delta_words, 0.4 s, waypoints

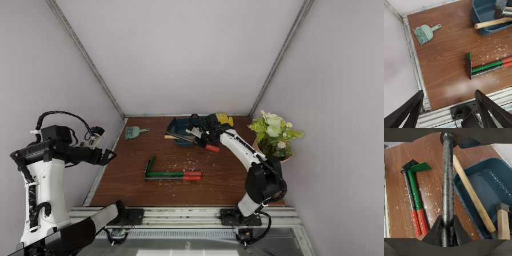R 5 619 408, -63 74 20, 37 7 92, 22. L -418 520 283, 15 85 50, 96 0 -28, 94. Camera 798, -1 77 64, 100 1 0

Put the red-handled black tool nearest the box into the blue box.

R right 110 down 10 away 62 tipnear 8 cw 26 tipright 1 close 22 L right 0 tipaway 0
